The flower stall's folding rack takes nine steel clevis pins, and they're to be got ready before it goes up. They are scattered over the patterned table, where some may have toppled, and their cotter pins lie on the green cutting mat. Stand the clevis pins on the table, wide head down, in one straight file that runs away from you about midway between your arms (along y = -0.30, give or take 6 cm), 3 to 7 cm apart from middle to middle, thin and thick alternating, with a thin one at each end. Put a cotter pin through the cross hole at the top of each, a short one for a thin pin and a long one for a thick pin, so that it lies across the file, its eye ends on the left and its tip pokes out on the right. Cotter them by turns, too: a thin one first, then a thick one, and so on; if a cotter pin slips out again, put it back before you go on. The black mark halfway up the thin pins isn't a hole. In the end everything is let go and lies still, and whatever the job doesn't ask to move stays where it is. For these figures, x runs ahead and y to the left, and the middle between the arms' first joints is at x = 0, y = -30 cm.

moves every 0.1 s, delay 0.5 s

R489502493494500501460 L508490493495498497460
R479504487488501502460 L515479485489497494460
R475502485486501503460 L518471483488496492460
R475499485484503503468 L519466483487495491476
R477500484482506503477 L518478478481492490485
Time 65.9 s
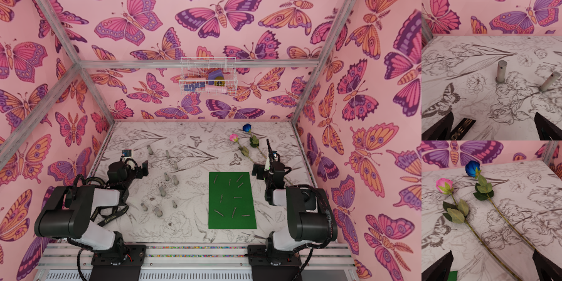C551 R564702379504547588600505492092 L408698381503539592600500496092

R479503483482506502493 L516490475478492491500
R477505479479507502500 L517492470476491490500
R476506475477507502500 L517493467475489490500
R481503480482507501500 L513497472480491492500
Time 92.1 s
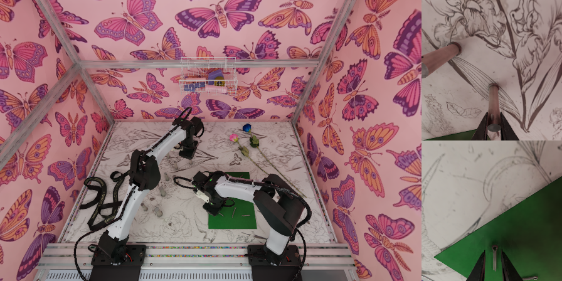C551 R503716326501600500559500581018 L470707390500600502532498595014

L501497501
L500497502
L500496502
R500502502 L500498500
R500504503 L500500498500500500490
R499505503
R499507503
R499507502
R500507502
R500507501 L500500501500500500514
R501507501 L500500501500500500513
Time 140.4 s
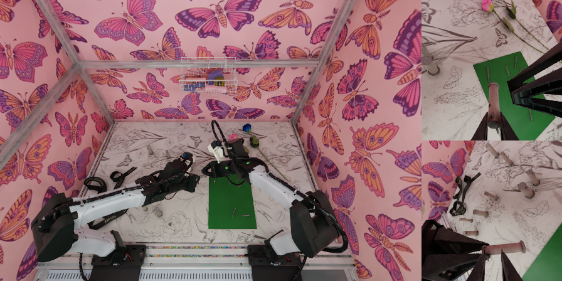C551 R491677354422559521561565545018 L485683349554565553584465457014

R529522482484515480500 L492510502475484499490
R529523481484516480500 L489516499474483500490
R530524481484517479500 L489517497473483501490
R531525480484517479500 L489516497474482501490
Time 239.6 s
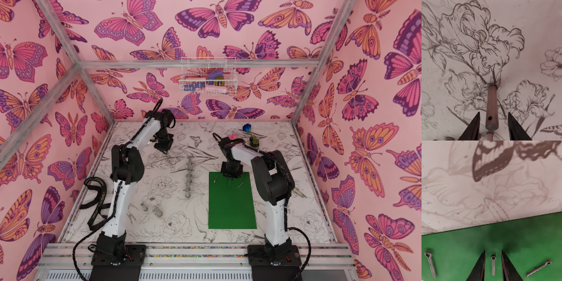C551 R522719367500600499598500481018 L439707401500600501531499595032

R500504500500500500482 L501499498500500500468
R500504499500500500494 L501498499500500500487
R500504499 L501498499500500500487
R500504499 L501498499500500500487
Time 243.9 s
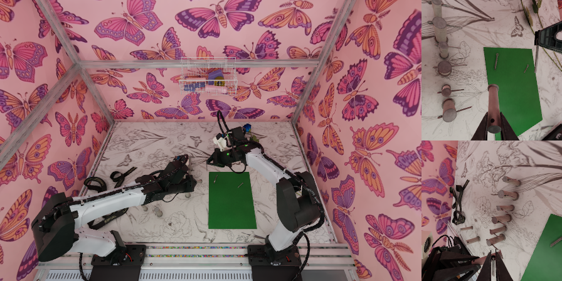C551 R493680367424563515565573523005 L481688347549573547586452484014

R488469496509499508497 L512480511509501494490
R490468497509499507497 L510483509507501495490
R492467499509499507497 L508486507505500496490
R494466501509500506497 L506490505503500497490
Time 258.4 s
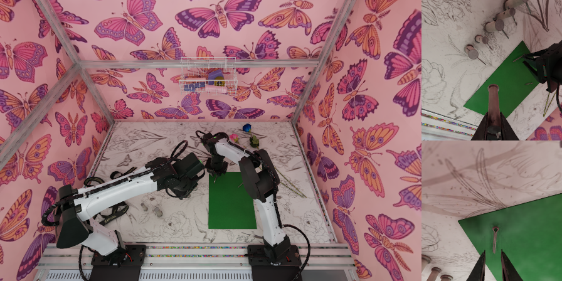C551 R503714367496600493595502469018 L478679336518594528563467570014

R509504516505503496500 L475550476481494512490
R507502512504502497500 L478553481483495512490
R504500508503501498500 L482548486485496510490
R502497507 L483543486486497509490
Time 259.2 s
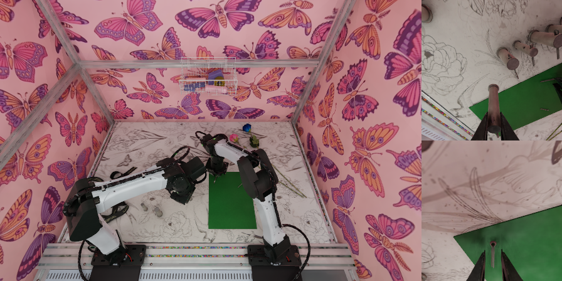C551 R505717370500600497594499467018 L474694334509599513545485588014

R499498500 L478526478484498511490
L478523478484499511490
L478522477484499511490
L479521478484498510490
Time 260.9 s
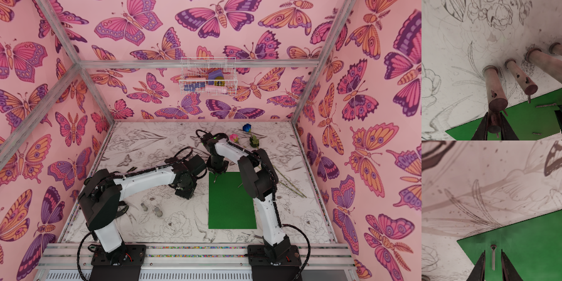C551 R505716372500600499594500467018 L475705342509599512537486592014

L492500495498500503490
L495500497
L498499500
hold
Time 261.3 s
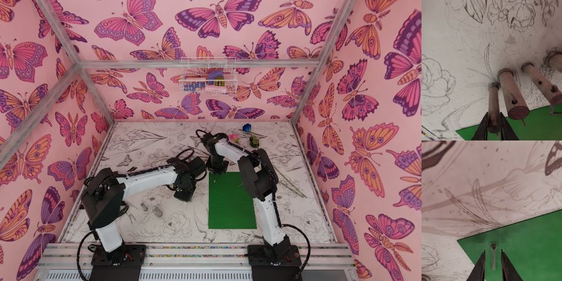C551 R505716372500600499594500467018 L472707338503600503537496593014

L500498501
L501498501
L501498501
L501498502
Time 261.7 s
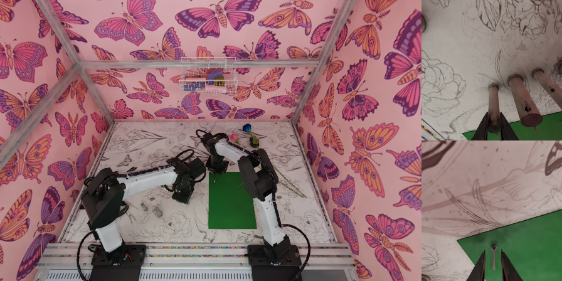C551 R505716372500600499594500467018 L470707336500600500537500593014

L501498502
L501498502
L501498501
L501498501
R500503500 L500501501
R501507500 L500504501500500501490
R501508500 L500504501
R502510499 L500504501
R502509498 L500504501500500501514
R502509497 L500504501500500501513
R502509496 L500504501500500501512
R502509496 L500504501
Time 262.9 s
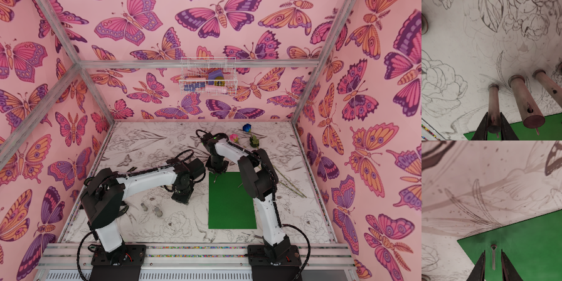C551 R505716372500600499594500466018 L469707336500600500537500593014

R502509496 L500504501
R502508497 L500503501
R501505498 L502489503503500497500
R500504499 L505474504506500492500
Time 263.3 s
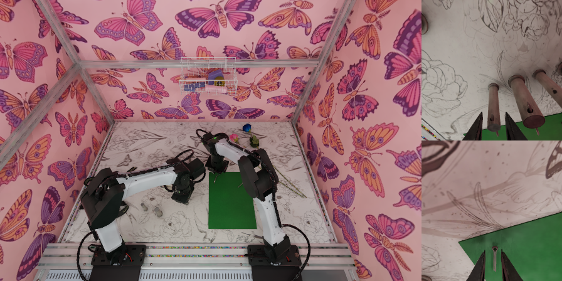C551 R505716373499600500594501466018 L469707336500600500537500593026

R500503499 L507462505509500489500
R500502499 L506450505511500487509
L505447504510500488509
L503448503509500489505
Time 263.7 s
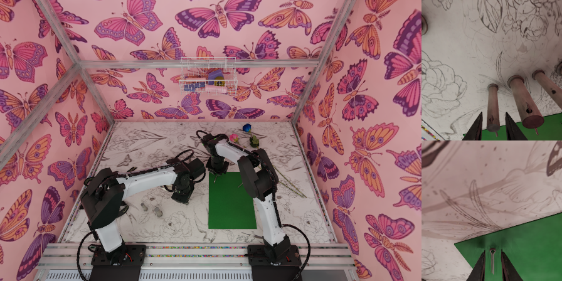C551 R505717372500600499594500466018 L469707336500600501537499593026

L503462502506500493500
R500502500 L498469499504508497500
R500504500 L494474496503515501500
R500505500 L490479495503522503500
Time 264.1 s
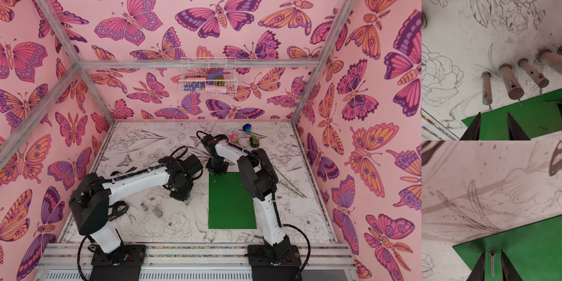C551 R506718372500600499594500466018 L471696337511599510537487592034

R500506500 L490480493504527503500
R500504500 L488484494504529504500
R500503500 L488486495504530504500
R500503500 L488489495504530504500
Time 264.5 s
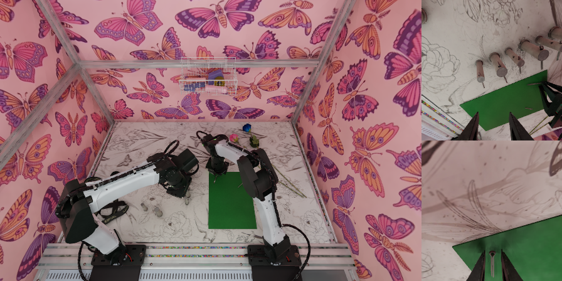C551 R506718372500600499594499466018 L470688337515598513540482590034

R500503500 L488490495504530504500
R500503500 L488492494503531504500
R500503500 L486494493503531504500
R500503500 L485496492502531505500
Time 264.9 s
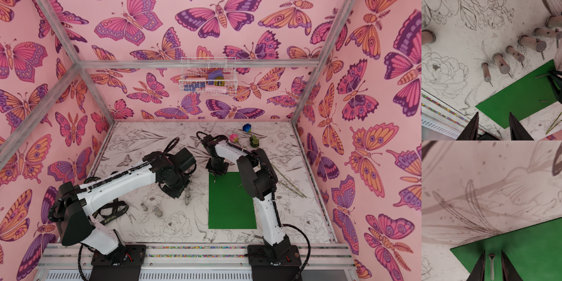C551 R506719371500600499594499466018 L467685335513598512561483577034

R500503500 L485497492502531504500
R500503500 L486496492502531504500
R500503500 L486497492502531504500
R500503500 L487496492501531504500
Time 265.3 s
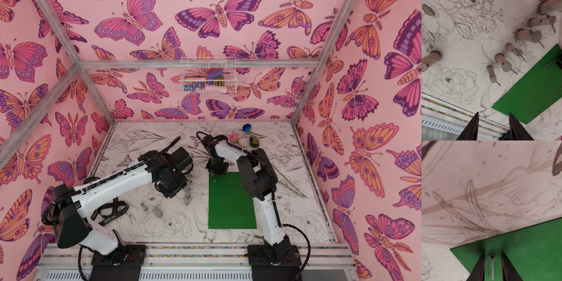C551 R506719371500600499594499466018 L464683334512599511580484557034

R500503500 L487496492501531504500
R500503500 L487497492501531503500
R500503500 L486497492501531503500
R500503500 L486497492501531503500
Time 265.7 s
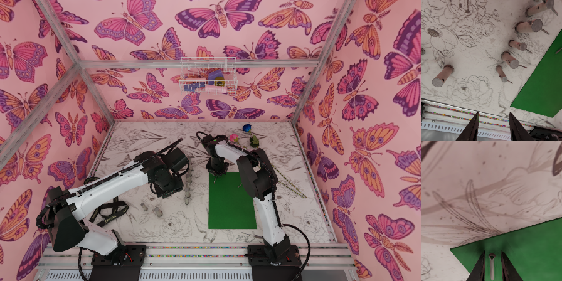C551 R506719371500600499594499466018 L460683332510599509594488533034

R500503500 L487496492501531503500
R500503500 L488497492500531503500
R500503500 L487497492500531503500
R500503500 L487497492500531502500
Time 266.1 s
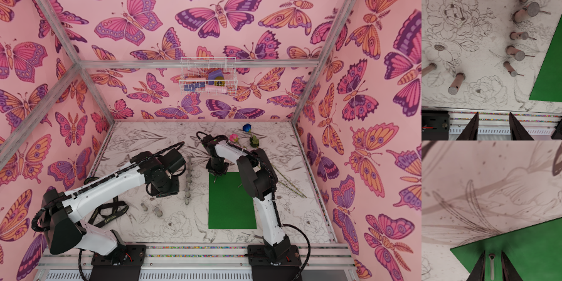C551 R506719371500600499594499466018 L457683331507599507600492506034

R500503500 L487498492500532502500
R500503500 L488497492500532502500
R500503500 L488497492500532502500
R500503500 L488498492499531502500
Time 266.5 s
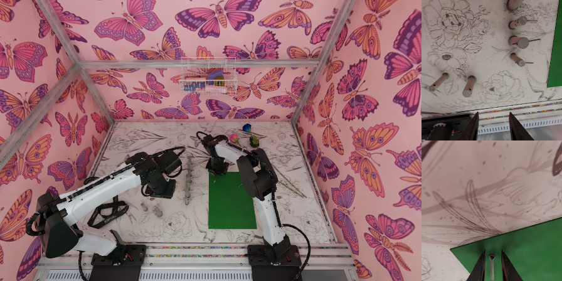C551 R506719371500600499594499466018 L453683329505600506598496479034

R500503500 L487498492499531502500
R500503500 L487499492499531502500
R500503500 L487500492499531501500
R500503500 L487502492499531501500
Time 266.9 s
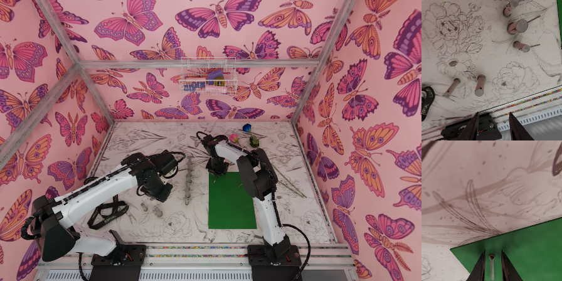C551 R506719371500600499594499466018 L449683327503600504588499452034

R500503500 L488503493499531501500
R500503500 L489510493499531501500
R500503500 L489517493499531501500
R500503500 L493523496500523500500
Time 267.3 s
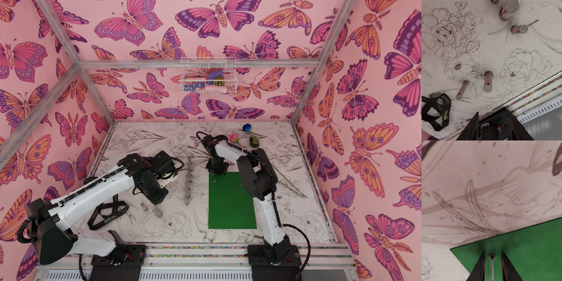C551 R506719371500600499594499466018 L445683325501600502571500430034

R500503500 L499522501502516498500
R500503500 L504519505503509496500
R500503500 L505515507504506496500
R500503500 L506512508504504496500
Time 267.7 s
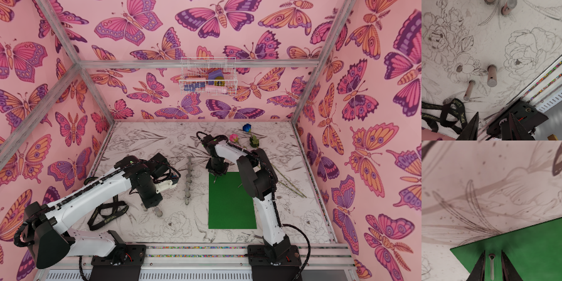C551 R506719371500600499594499466018 L441687322498600498550500413034

R500503500 L506510507504503496500
R500503500 L505508506503502497500
R500503500 L504508505502502497500
R500503500 L504508505502501497500
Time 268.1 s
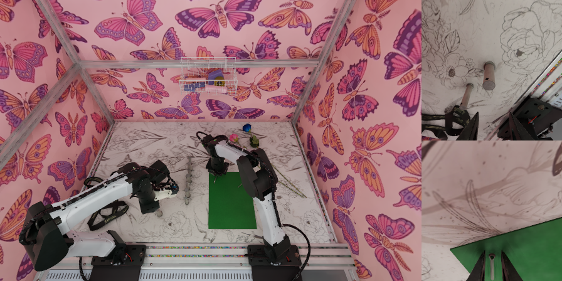C551 R506719371500600499594499466018 L439694320497600497539498408034

R500503500 L503509504502501498500
R500503500 L503507504502501498500
R500503500 L504504504502501498500
R500503500 L504502504
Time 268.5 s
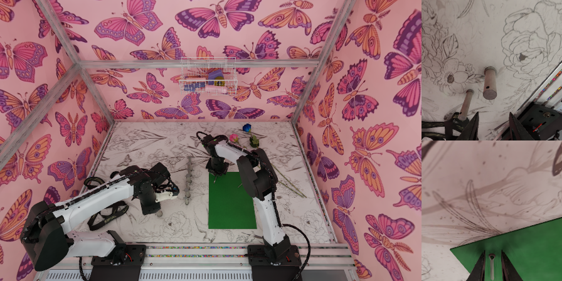C551 R506719371500600499594499466018 L440697321498600498538499407034

R500503500 L503501503
R500503500 L502501503
R500503500 L502501502
R500503500 L502500502
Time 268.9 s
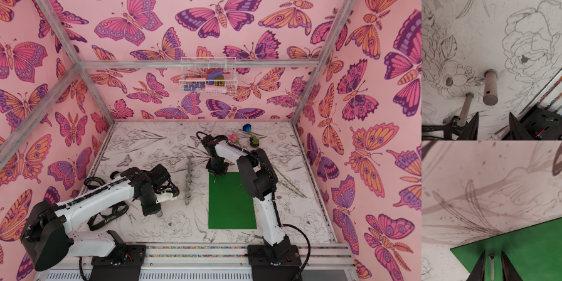C551 R506719371500600499594499466018 L440699321498600499538500407034

R500503500
R500503500
R500503500
R500503500
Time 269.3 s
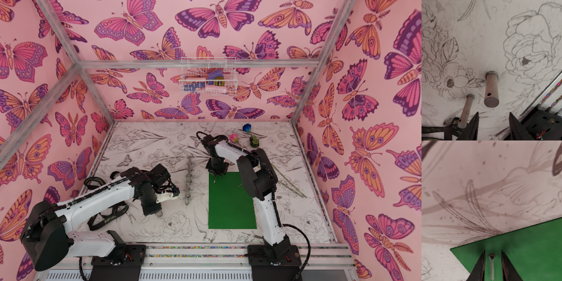C551 R506719371500600499594499466018 L440700322499600500538500407034

R500503500
R500503500
R500503500
R500504500 L500509501499502499500
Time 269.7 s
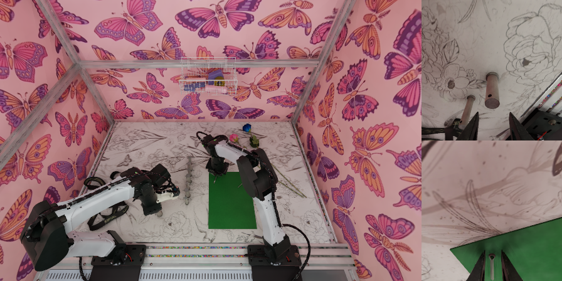C551 R506719371500600499594499467018 L440700322499600500537500407034

R500505500 L500517502499504499500
R500504500 L500522501499504499500
R500504500 L503521501500503499500
R500504500 L505513502
R500504500 L505506503
R500504500 L505502503
R500504500 L503502501
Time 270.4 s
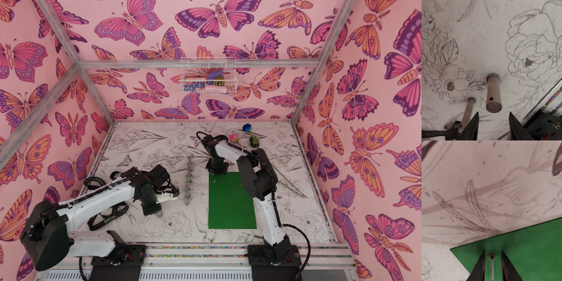C551 R506719371500600499594499467018 L439704322499600499535500406034

R500505500 L502502499
R500504500 L502502499
R500504500 L501502498
R500504500 L501501498
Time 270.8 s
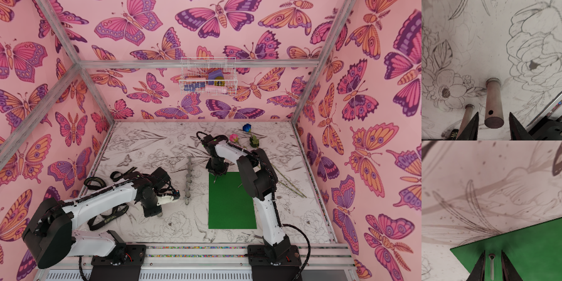C551 R506719371500600499594499467018 L439706322500600500534501406034

R500504500500500500482 L501500499499501500466
R500504500500500500482 L501500499499500500466
R501503499500500500494 L500500500500500500482
R501503500500500500495 L500500500500500500481
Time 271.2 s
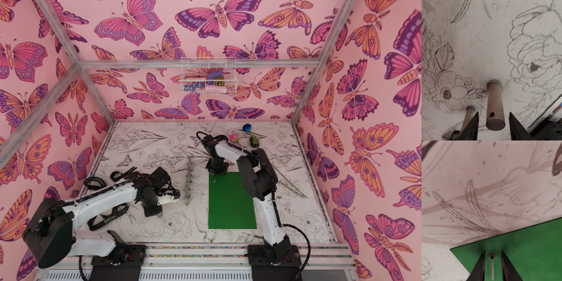C551 R506719371500600499594499467018 L440707323500600500534500406034

R500502499500500500495 L500500500500500500481
R500503499500500500495
R500485499 L503478501501498499490
R500467499500499502495 L505455503502497498490
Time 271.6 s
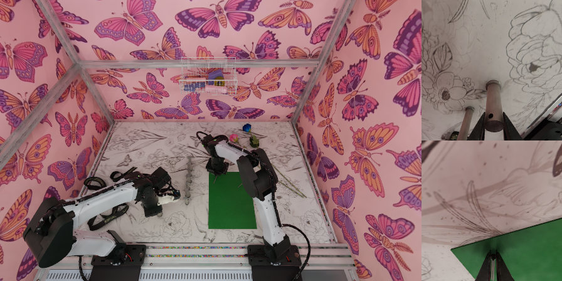C551 R506719372500600499594500467006 L440707322500600500534500406020

R498461498501497506495 L512444508505492495490
R494455500503495510495 L518442511508487492490
R492454502505494512495 L516453507507486492490
R491454502507493514495 L516458506505483491490
R490457499507492516495 L518457509507481489490
R492464498506493514495 L517461509507483489490
R489462500507492516495 L522466512508482487490
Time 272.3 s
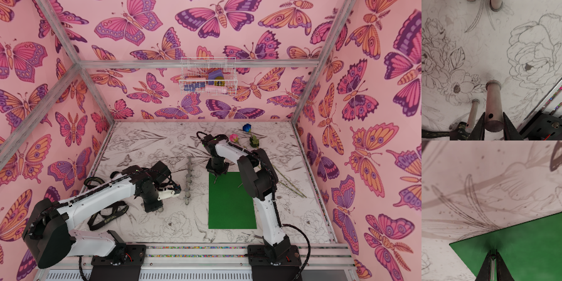C551 R505717371498600497595501469006 L444695326504600504538503407020

R487459502509491518495 L524470514509480485490
R485456502510490520495 L529474518510478482490
R485452502511489521495 L534476523512477479490
R483451503512489521495 L537477527513476477490
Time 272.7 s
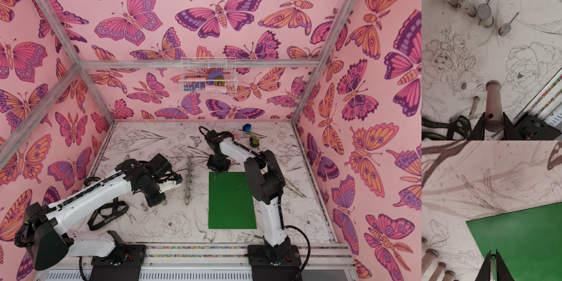C551 R504709370487599500596512475006 L449685328510599509550503414020

R483452502513489522495 L539478528513476476490
R483453501513489522495 L538481528512476475490
R483452501514489522495 L537483528512476474490
R482450502515489522495 L537482529512476474490
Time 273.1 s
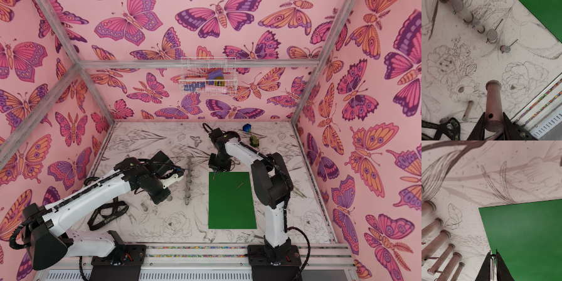C551 R502703369473596502595527483006 L454682330517597515565501424020

R482449502516489523495 L539479531512477472490
R482448502516489523495 L540475533512477471490
R483448502517490523495 L540474534512477470490
R482447502517490523495 L541475534511478470490
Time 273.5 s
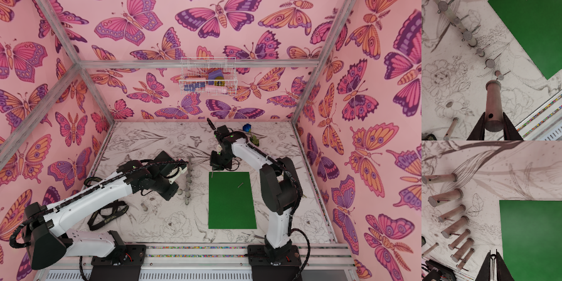C551 R500695368457590506590543493006 L463682335529593525578493438020

R483446501518490523495 L542477534510479469490
R483447501518491522495 L537485531510481472490
R485449501517492520495 L532488528510484475490
R486453501516493517495 L527489525510487478490
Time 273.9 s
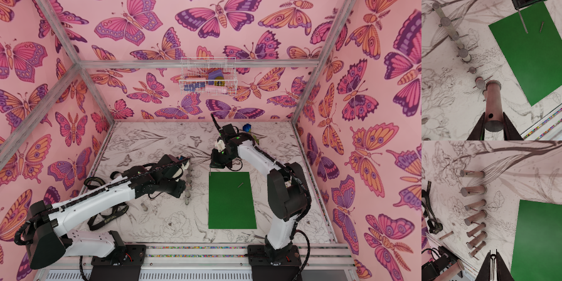C551 R496688368442581510581558505006 L472682340539585535586479454020

R489457503514494514495 L523483523510490480490
R488464500513495512495 L519476521510493483490
R487470498512496511495 L516471518510495486490
R487473496511496510495 L514470516510496488490
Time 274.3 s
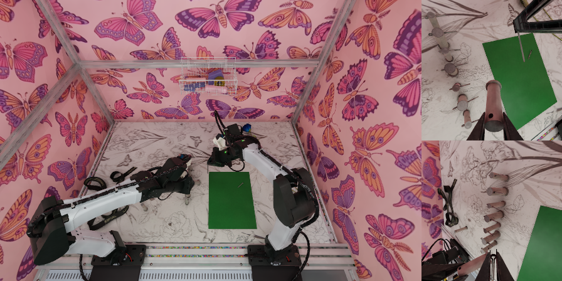C551 R493681367430570513571569515006 L480686344547577543588465467020

R487472497510497510495 L512473514509496490490
R484470497510497510495 L510474513509496491490
R484470496510497510495 L510475513508497491490
R485470496509497509495 L509476512508497492490
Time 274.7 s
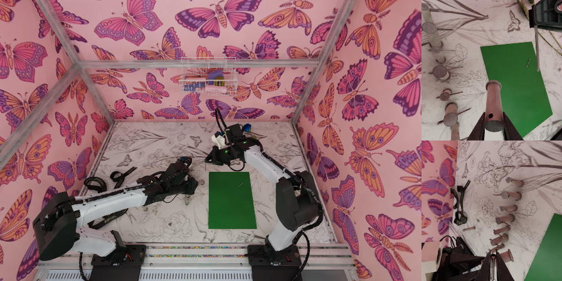C551 R492678367424564515565572521006 L482689346550573546587458472020

R488469498509498509495 L508479510507498493490
R491468500508498508495 L506482507505499494490
R493469500508499507495 L505486504504500495490
R493469500507498507495 L503489502502500497490
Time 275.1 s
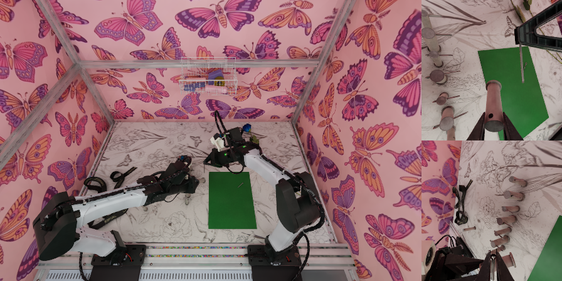C551 R489679365423562515563574524006 L483687347551571549586457473020

R493469500507498507495 L502491501
R493470500507498507495 L501494500
R494472500507499506495 L501495500
R495479501505499505495 L501497500
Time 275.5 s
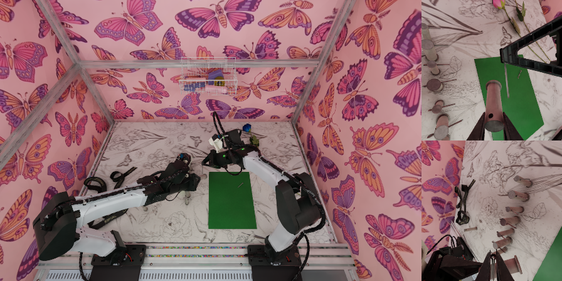C551 R488679365422560516562574525006 L485684349553566553585454473020

R497489502503499503495
R498497503
R499499503 L499502499
R500500503 L499503499
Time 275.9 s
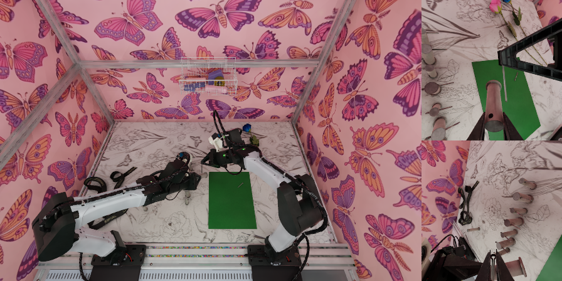C551 R487675365419556517559575529006 L485682350554565554584453472020

R500501503 L499503499
R500503502 L499503499
R501504502 L499502499
R501504501 L499502499
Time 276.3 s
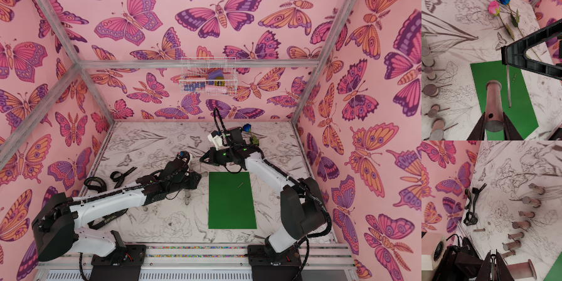C551 R486671364418554518556576532006 L486682350555564554583452472020

R501504501
R500503501
R500502501
hold
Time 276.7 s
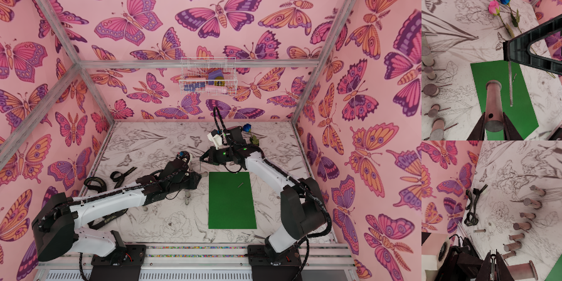C551 R486671365417553518556576532006 L485682350554564554584453472020

hold
hold
R496504499
R492508498500500499495
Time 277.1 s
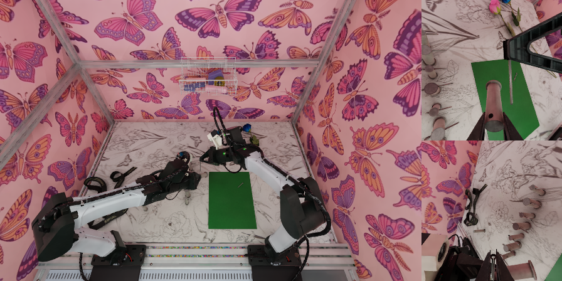C551 R486671365418554518556576532006 L485682350554565554584453472020

R490510498501499498495
R491511498
R495511498
R498510497
R499508497
R500510496
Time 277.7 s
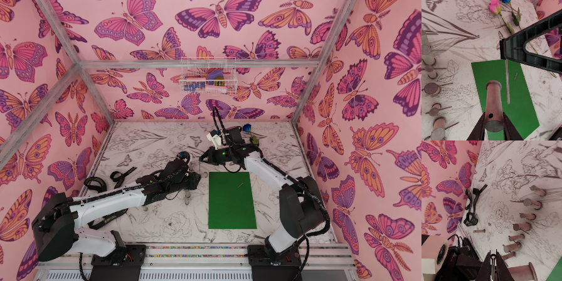C551 R484672365417553517556576533006 L485682350554565554584453472020

R502510497498502498495
R502510497498502498495
R502510497498502498495
R502510496498502498495
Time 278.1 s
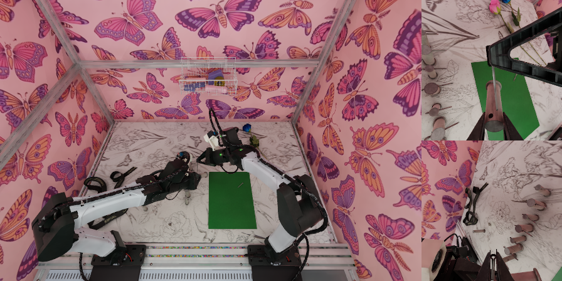C551 R482673364417553517556576535006 L485682350554565554584453472020

R502508497498502499495
R502504498
R501500498
R500498496
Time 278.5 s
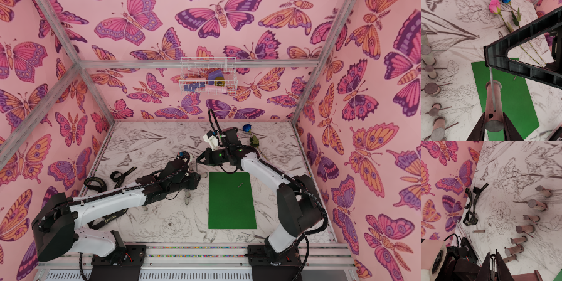C551 R482673364417553517556575535006 L485682350554565554584453472020

R501498494
R502497493
R502496494
R501496494 L499500502
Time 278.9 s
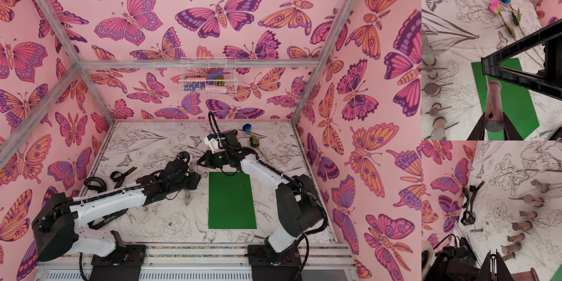C551 R483676363418555517558575532006 L485682350554565554584453472020

R501496495 L498500502
R501496495 L499500502
R501496495 L499500502
R501496495
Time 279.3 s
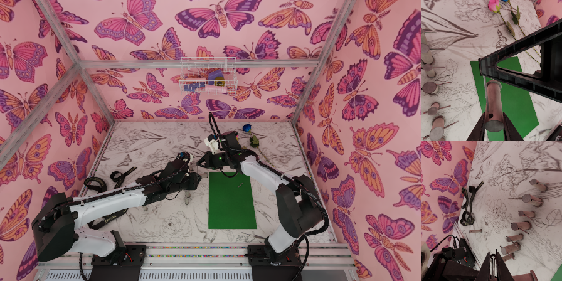C551 R483677363418555518558575532006 L486682349555565553583453472020

R501497495
R500499496
R500501497
R500501498
hold
